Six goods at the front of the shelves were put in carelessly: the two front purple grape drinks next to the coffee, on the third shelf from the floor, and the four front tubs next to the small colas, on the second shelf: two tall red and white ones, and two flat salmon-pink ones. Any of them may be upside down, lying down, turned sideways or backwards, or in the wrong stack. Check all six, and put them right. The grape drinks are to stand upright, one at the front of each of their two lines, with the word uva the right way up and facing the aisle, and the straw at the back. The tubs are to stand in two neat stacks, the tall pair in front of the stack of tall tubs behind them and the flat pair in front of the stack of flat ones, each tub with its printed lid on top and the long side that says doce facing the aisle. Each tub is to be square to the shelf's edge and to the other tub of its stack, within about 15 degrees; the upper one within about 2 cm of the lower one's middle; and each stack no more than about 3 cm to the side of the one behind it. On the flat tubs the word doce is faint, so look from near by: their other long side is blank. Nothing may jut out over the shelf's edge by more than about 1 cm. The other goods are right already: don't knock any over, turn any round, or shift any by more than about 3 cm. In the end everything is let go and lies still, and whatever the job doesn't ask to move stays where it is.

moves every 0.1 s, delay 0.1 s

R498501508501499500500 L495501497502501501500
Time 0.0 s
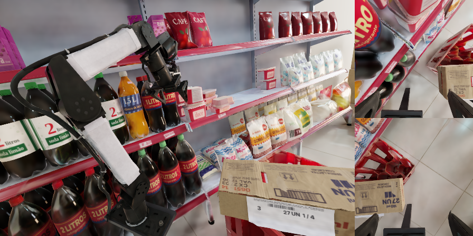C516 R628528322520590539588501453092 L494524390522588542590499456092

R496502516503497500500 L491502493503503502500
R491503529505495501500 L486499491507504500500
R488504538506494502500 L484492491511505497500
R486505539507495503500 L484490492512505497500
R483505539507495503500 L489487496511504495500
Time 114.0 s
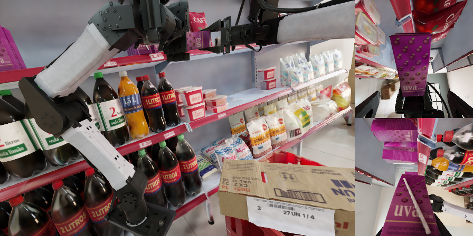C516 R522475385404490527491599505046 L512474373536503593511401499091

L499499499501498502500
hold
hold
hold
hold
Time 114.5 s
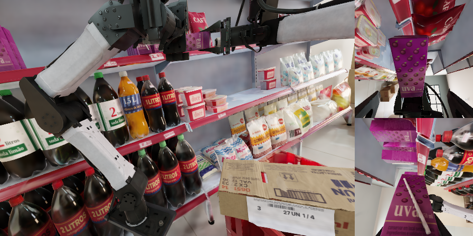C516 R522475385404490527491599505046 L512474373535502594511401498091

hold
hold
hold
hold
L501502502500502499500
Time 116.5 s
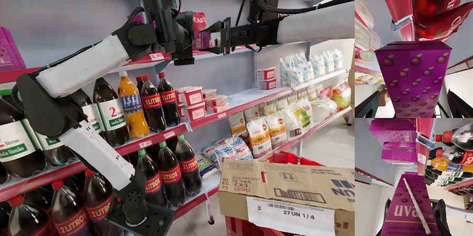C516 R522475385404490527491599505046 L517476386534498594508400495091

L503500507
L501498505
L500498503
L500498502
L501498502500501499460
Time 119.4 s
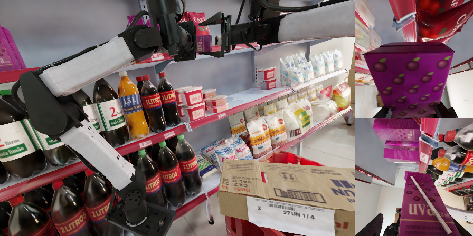C516 R523474384404489527491599507080 L518478388534498594509401495042

R511505501498500500512 L498494500
R523507497498499500507 L498494500
R535511495497500499500 L498494500
R535514496495500499500 L495488497501498501490
R527514497494500499500 L493485495502496504490
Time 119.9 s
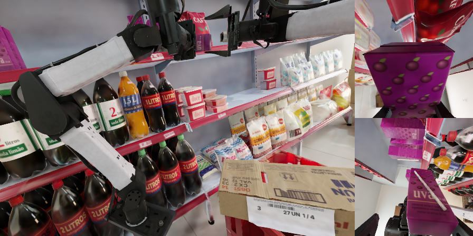C516 R531472381404488526490599511092 L518476388534498594508400495042

R513515499494499499500 L486476491504492509490
R506515503494499500500 L480471487505489514490
R503515505495500500500 L483478489504490513490
R503514506494500500500 L479480491503488517490
R503514507494501500500 L478482492502486522490
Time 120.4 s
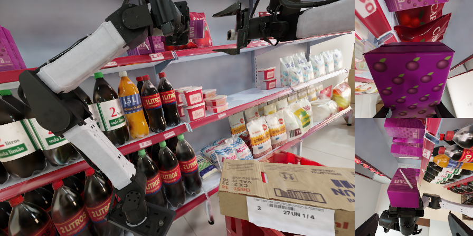C516 R534473379404488525491599510092 L511465385524495597517402491041

R503513506495501500500 L479480492502486525490
R503511506496501500500 L477482494502486526490
R503506504 L479486496501487528490
R502502502 L482489498500488530490
R500502501 L488492500499489530490
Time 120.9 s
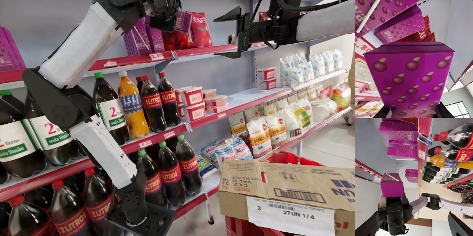C516 R534476381404489526491599506092 L501454383506497600546412495041

R500501501 L491494502499491530490
L494495505499491530490
L496496507498492530490
L496497510498492531490
L499498512498493530490
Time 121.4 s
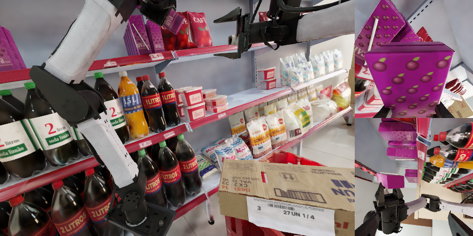C516 R534476381404490526491599505092 L497451386495499600572431503041

L500499514498494530490
L502500515498495531490
L505501518497496532490
L507501520497497533490
L510503522496498533490
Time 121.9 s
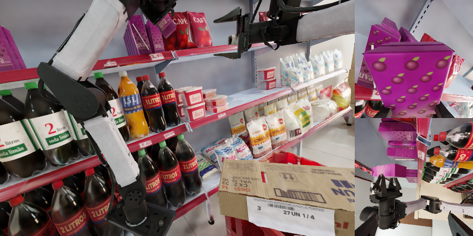C516 R534476381404490526491599505092 L493449392485499599588454513041

L511504524496499533490
L511505526495500532490
L510505528495501531490
L508506530495499528490
L506507529495498524490
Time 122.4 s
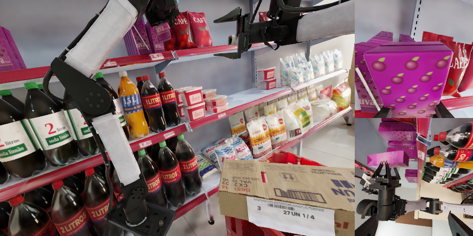C516 R534476381404490526491599505092 L492450403478498598597487521041

L507506522496499518490
L506505518497499512490
L503504516498497507490
L500503515499496505490
L501503513499496504490
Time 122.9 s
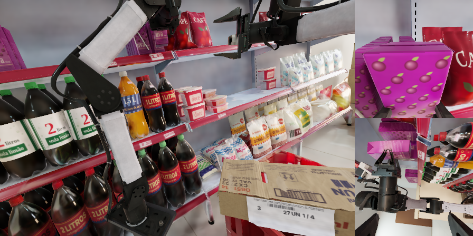C516 R534476381404490526491599505092 L491452410472498596596500528041

L501504511499497504490
L502504508499498503490
L501504508499497503490
L502505509498497503490
L501506510498496503490
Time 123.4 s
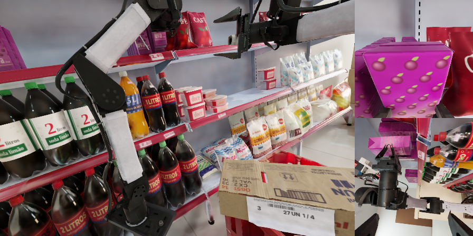C516 R534476381404490526491599505092 L490452414467498594594501533041

L502505507498497503490
L502504504499498502490
L502503502
L501503502
L502504502
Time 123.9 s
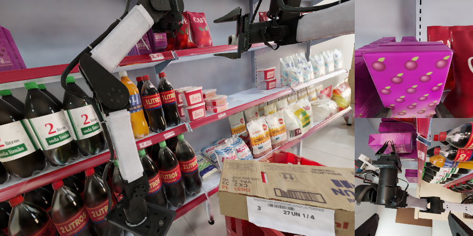C516 R534476381404490526491599505092 L490452415466498594594501534041

L502504502499499503490
L502504502
L503506502498500503490
L502505501498501502490
L501502500
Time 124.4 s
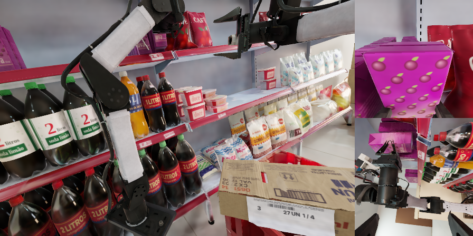C516 R534476381404490526491599506092 L490453415465498594593504535041

hold
hold
hold
L500500501
L498500503
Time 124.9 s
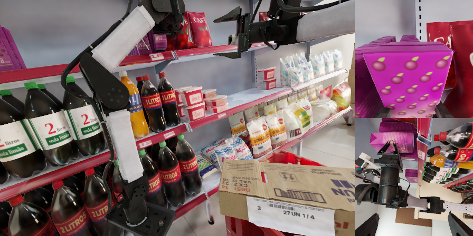C516 R534476381404489526491599506092 L490453415465498594593504535041

L496503506
L496506507
L498506505
L498505502
L495503499
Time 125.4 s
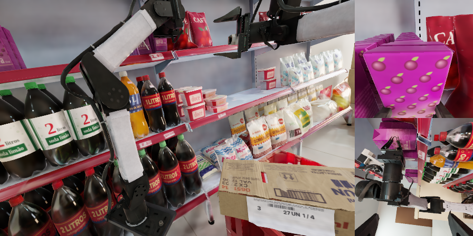C516 R534476381404489526491599506092 L490457419465499594593506535041

L494504498
L494504497
L495506497
L496506498
L497506498
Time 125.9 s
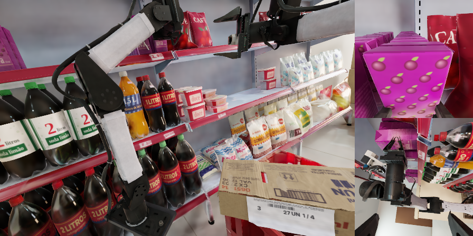C516 R534476381404489526491599506092 L489457418467498594594501533041

L498505499499499502490
L498505500498498503490
L498505500498498503529
L498505500498498503529
L498505500498499503520
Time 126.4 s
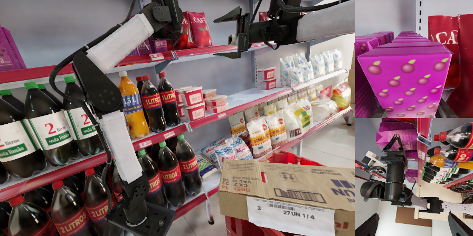C516 R534476381404489526491599506092 L489458418466498594594502534069

L498504500
L498501499
hold
hold
hold
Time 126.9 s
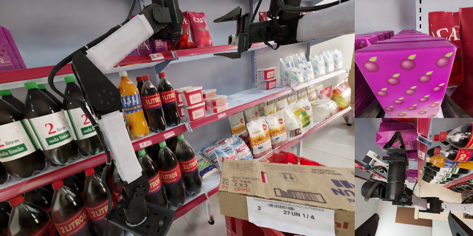C516 R534476381404489526491599506092 L489459418466498594594504534069

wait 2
L502500496500501499500
L503500493500503499500
L507500485501506499500
L511500477501510499500
L515500472501513498505
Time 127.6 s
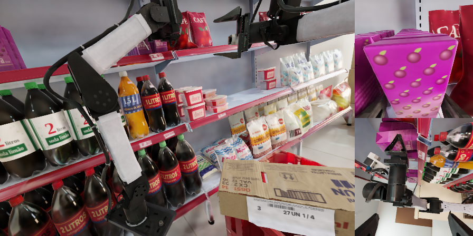C516 R534476381404489526491599506092 L489459414470499595595505530069

L515499471501513498505
L508500472500514498500
L502502473500513498500
L491501475500513495500
L486500478500512494500
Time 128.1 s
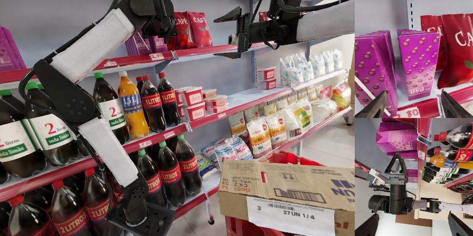C516 R534476381404489526491599506092 L487459402484499599599505516073

L488499483501511493500
L493500488501510493500
L499503492500508495500
L503504495499507497500
L505504497499506497500
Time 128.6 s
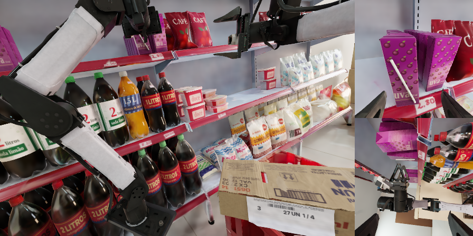C516 R534476381404489526491599506092 L477458395491499600600499509073

L505502498499506497500
L505501498500506496500
L503500498500505496500
L501499499501503496500
L501500500500502497500
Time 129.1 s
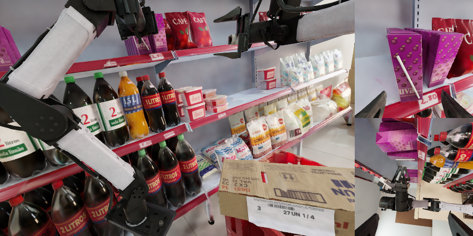C516 R534476381404489526491599506092 L475458393493500600600497507073

L504501501500502498500
L507501502
L508501503
L509501503
L509501503
L508501503
L506501502
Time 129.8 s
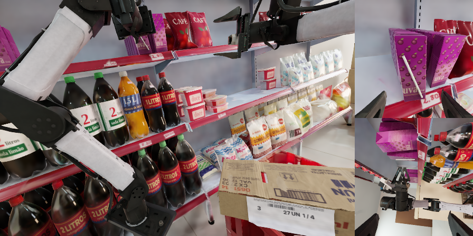C516 R535476381404489526491599506092 L474458393494500600600496506073

L504500501
L503500501
hold
hold
hold
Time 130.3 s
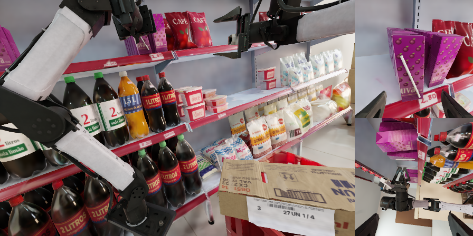C516 R535476381404489526491599506092 L475458393495500600600495505073

L501500503
L501500505500498500500
L501500509500496500500
L502500513500494500500
L500500517500492501500
L497500519500490501500
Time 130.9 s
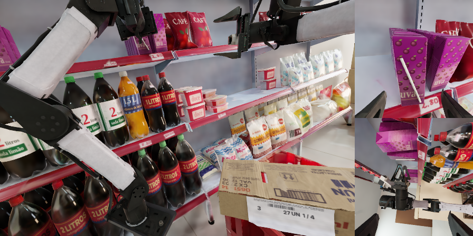C516 R535476381404489526491599506092 L475458397489499599599494511073

L493499520500489500500
L491497518500490500500
L492495513500492500500
L492493510501493499500
L489490506502494497500
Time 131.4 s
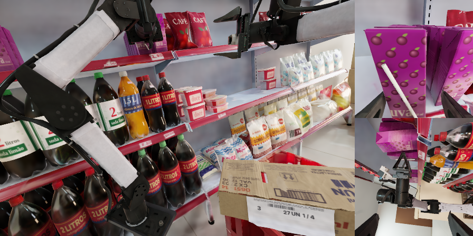C516 R535476381404489526491599506092 L475460406476502597597499524073

L490491506502494497500
L492492506502495498500
L494493505502495498500
L493493504502495499500
L493493504501495499500
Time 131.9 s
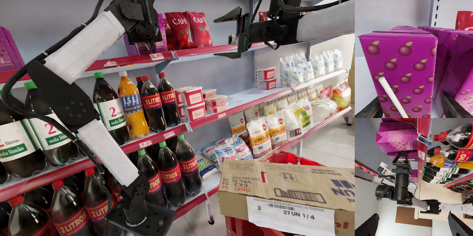C516 R535476381404489526491599506092 L473460410470501595595497530073

L493494503501496499500
L494494500501497499500
L494495498
L495494497
L495494497
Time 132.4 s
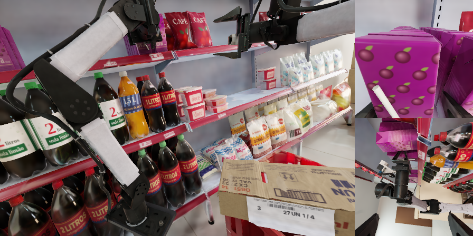C516 R535476381404489526491599506092 L473459411468501595595497532073

L495494497501498499460
L495494497501498499460
L497496498501499500466
L498497498501500500477
L498497498500500500478
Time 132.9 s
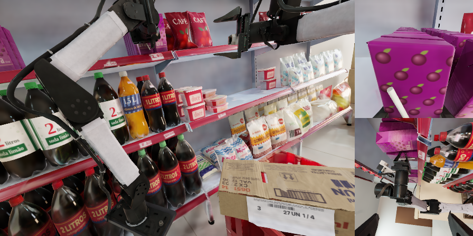C516 R535476381404489526491599506092 L472459411467501594594496533042

L498497498501500500478
L498497498
L498498498
L498500498
L498500498
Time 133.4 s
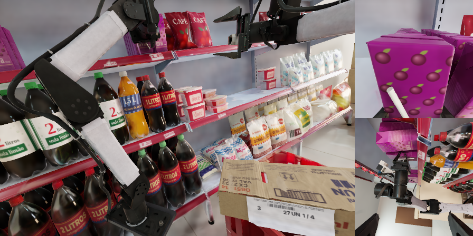C516 R535476381404489526491599506092 L472458411467500594594496533041

L498500499
L499500499
L500501500
L500502500
L501502501
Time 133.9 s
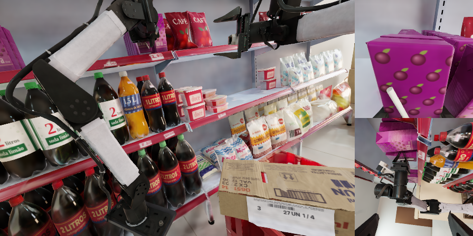C516 R535476381404489526491599506092 L472458411467500594594496533041

hold
hold
hold
R496501501500502501500 L501496499
R491501502501504503500 L501492498
R481503503503509506500 L505485490500504500490
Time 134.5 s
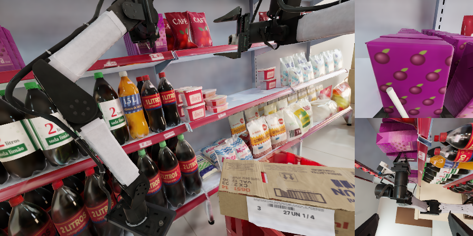C516 R535475382405488528490599508092 L472458410467500594594496533041

R472506503503512510500 L509479482500507499490
R466505499504514513500 L514479473501513498490
R467502497504516516500 L517481467502517497490
R471501495503517518500 L517485470502520494490
R473502494503517519500 L513483472504520491490
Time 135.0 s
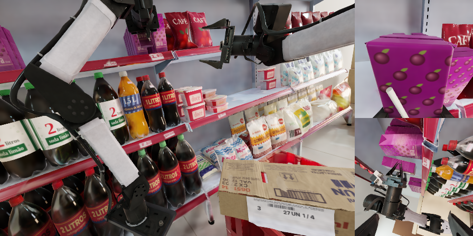C516 R521479382413471539477595521092 L478453401484501599599499516041

R476504491502515521500 L511481477505521486490
R478506488501514521500 L514483480505522485490
R481508484499512522500 L517485482504523483490
R483509481499511523500 L521488483503525484490
R486511479498509523500 L523490482502526483490
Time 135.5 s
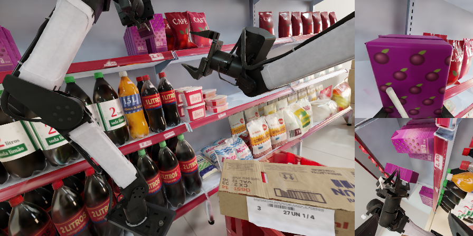C516 R508479372433441545454581537092 L481447393510496599598481489041

R488517480496508523500 L524493481501526483490
R487518490493506518500 L525498481499526483490
R484519501491504514500 L526503482497526484490
R486515510492503508500 L528510484494526484490
R488508512494502504500 L530515484491526485490
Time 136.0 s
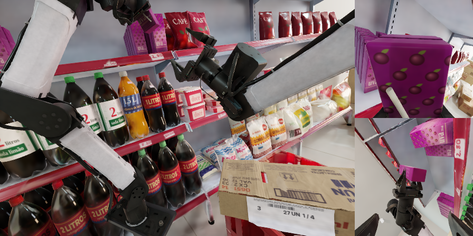C516 R503480367450429550440570539092 L485446386533492594587463466041

R493501508497501502500 L529524486487524485490
R495498502 L526529489485521485490
R493503500 L520522493488515488490
R492505499 L517520495488512490490
R493505499 L513519496488509492490
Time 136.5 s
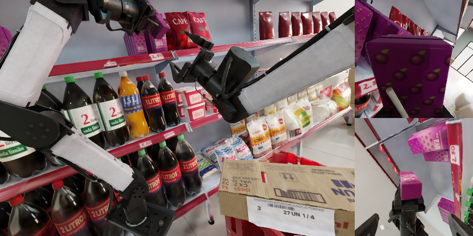C516 R503479369452429552439569539092 L490455382552499586571445456041

R495504500 L512521497488507493490
R497503501 L510518498490506493490
R498501500 L508515499491505494490
R499500500 L508511499493504496490
L507509499494504497490
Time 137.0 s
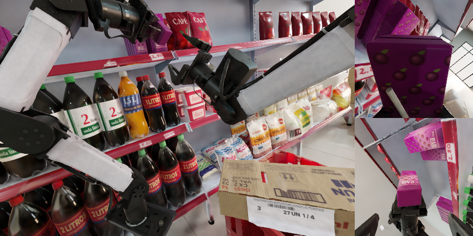C516 R502480369452430552439570538092 L491461382555503583566437459041

L506510499494503497490
L506512499494503497490
L505512500494503497490
L505509500495502498490
L505506500496502498490
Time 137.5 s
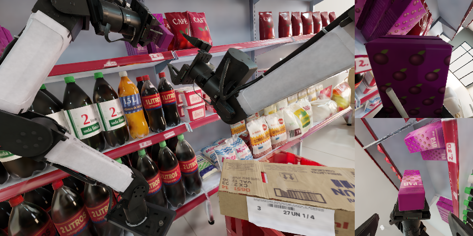C516 R502480369452430552439570538092 L492464382556506582564434461041

L505504499497502499490
L505504499497502499490
L504503499
L504503499
L504502500
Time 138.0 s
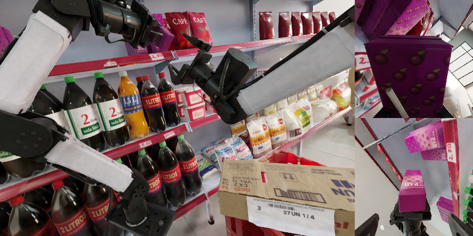C516 R502480369452430552439570538092 L492465381557507582563432462041

L503501500
L503501500
L502501501
hold
hold
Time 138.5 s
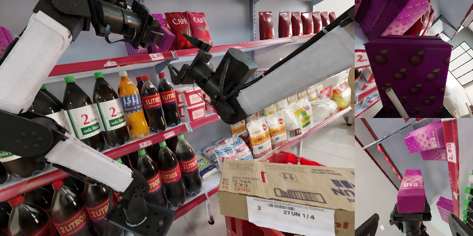C516 R502480369452430552439570538092 L493465381558508581562432462041

hold
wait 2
R499499499
R498497499500499499500
R496492499501498499500
R494488498502498498500
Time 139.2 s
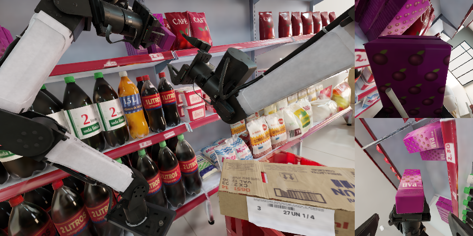C516 R501479370451430553440571537092 L493465381558508581562432462041

R491484499502497499500
R488484502502498498500
R486484504502498499500
R485485506
R485486508
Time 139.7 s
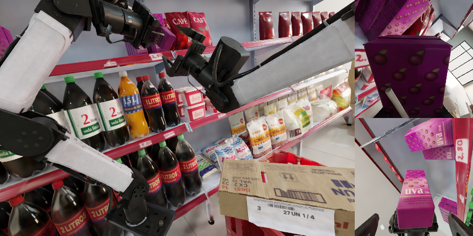C516 R497472372450430551439570537092 L493465381558508581562432462041

R485486508
R488488505
R491491503
R494496501
R496500500
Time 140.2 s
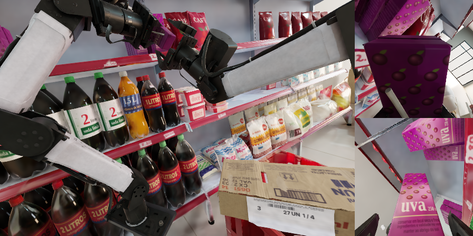C516 R494467375450430550439570537092 L493465381558508581562432462041

R497502499
R497502499
R497502499501500498460
R497502499501500498460
R497502499501500498460
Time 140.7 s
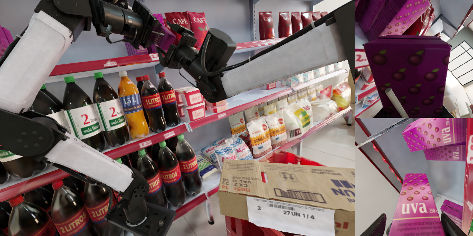C516 R493467376449430551439571536053 L493465381559508581562431462041

R499500498501500499467
R501498498501500500474
R501498498501500500476
R501498498501500500476
R501498498501500500476
R501498498
R501498498
R501499498
R501499498
R500499498
R500499498
R501499499
R500499499
hold
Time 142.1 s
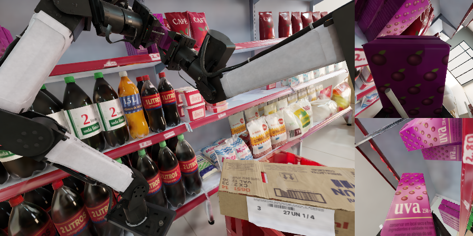C516 R492468376449431551440571537045 L493465381559508580562431462040

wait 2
L499500500501499500533
L499500500501499500533
L500501500500500500522
R503499501 L503504500
R503499502 L506504500
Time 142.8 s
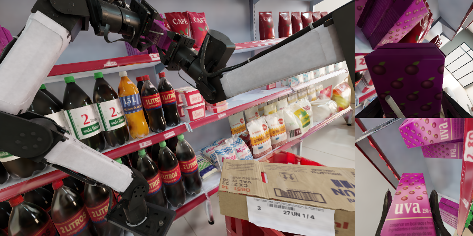C516 R492468375447431549441572537045 L492464381557506582563432461072

R503499502 L506504500
R506499506 L504503497498501500519
R508499510 L502502495498501499519
R511500514 L498501493499500499509
R512500516 L494499492
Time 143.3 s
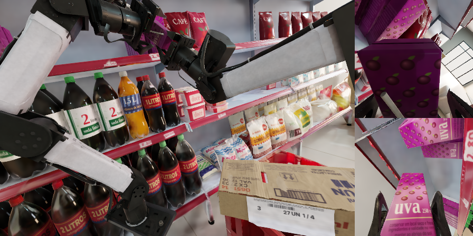C516 R492468375447431549441572537045 L493464380558506581562433460091

R513499518 L491499492499497498500
R512496515 L489497493499496498500
R510493510 L488496495500496497500
R508491506 L489496498500496497500
R508491506 L490497498500496498500
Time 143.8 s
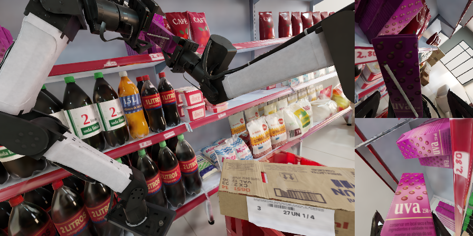C516 R495470381448432551441572536045 L491464377558506581562433460091

R508492507 L492498497499497498500
R509493509 L492498496499498498500
R508493509 L492498497499497498500
R506493506509511494490 L493498498500498498500
R505493504517522487490 L493499499500498498500
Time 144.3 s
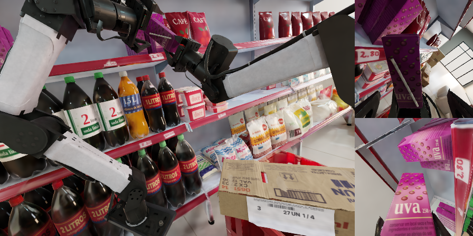C516 R497470383448431551442572538045 L491463376557506582562432461091

R504493502527535477490 L493499500
R504493502534544471490 L495500500
R504493502538550468490 L498500500
R505492503540553466490 L498501500
R505492503541554465490
